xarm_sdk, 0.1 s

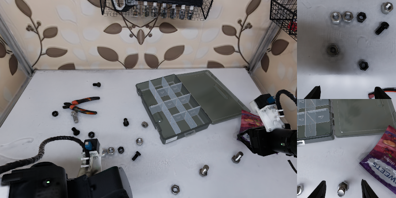R 274 -320 116, 61 21 -76, 23 -97 -8, 49. L 149 102 92, 44 -2 -90, 6 -100 5, 72. Camera 10 -13 571, 68 -2 -74, -3 -100 0
right.set_servo_cartesian([274.5, -320.5, 116.3, -174.2, -39.8, 9.8])
right.set_gripper_position(443)
left.set_servo_cartesian([148.9, 101.9, 91.7, 176.8, -25.8, 4.9])
left.set_gripper_position(652)

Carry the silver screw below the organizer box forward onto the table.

right.set_servo_cartesian([284.1, -340.3, 129.4, -179.7, -34.4, 2.9])
right.set_gripper_position(447)
left.set_servo_cartesian([115.0, 93.6, 88.5, 180.6, -19.9, 5.2])
left.set_gripper_position(646)
